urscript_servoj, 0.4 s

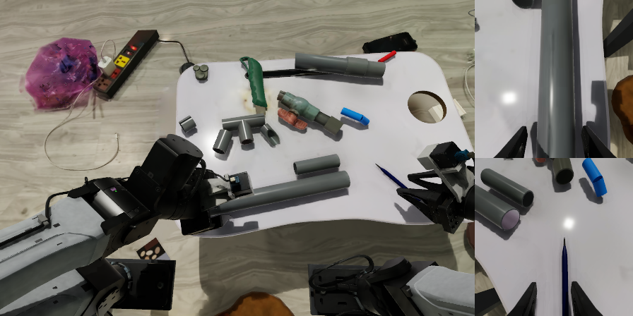R joints -57 91 40 -54 -40 -109, 187 -318 42, 44 52 -73, 72 -69 -5, 37. L joints -38 67 19 -13 21 33, 150 38 22, 14 -55 -82, -97 -23 -1, 57. Camera 53 -3 556, 34 3 -94, 3 -100 -2
servoj([-1.0035, 1.5913, 0.6986, -0.9385, -0.7038, -1.8973]) # right
rq_move(154) # right
servoj([-0.6608, 1.1747, 0.3264, -0.2272, 0.3616, 0.5804]) # left
rq_move(102) # left

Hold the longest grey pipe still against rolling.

servoj([-1.0427, 1.6328, 0.7071, -0.9038, -0.7663, -1.9391]) # right
rq_move(104) # left
